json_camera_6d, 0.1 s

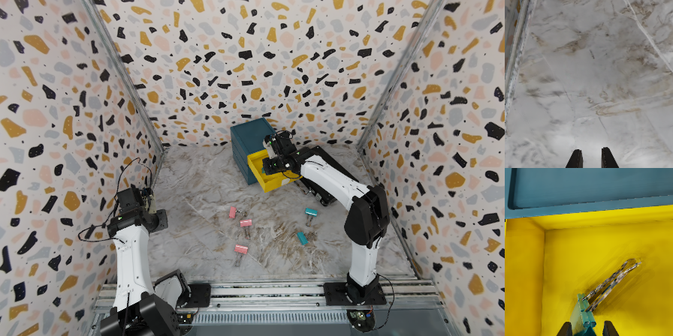R 64 -7 872, -34 9 94, 91 -23 35, 20. L -346 197 765, -12 23 97, 96 -21 17, 12. Camera 877, -1 -64 -77
{"right": {"position": [0.064, -0.007, 0.872], "rotation": [-0.244, -0.970, 0.001, 0.908, -0.228, 0.353], "gripper": 0.020}, "left": {"position": [-0.346, 0.197, 0.765], "rotation": [-0.242, -0.950, 0.197, 0.963, -0.210, 0.169], "gripper": 0.012}}

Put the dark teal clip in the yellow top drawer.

{"right": {"position": [0.061, -0.008, 0.866], "rotation": [-0.247, -0.969, -0.006, 0.898, -0.231, 0.374], "gripper": 0.003}, "left": {"position": [-0.346, 0.197, 0.765], "rotation": [-0.242, -0.950, 0.196, 0.963, -0.210, 0.169], "gripper": 0.010}}
